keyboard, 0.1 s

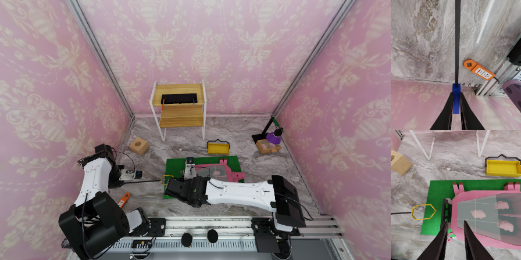R -31 657 242, -11 74 66, 99 8 8, 29. L -378 688 225, -16 99 -2, 15 0 -99, 14. Camera 797, 0 77 63, 100 0 0

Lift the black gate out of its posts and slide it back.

R> a10 f3 x1 L> x14
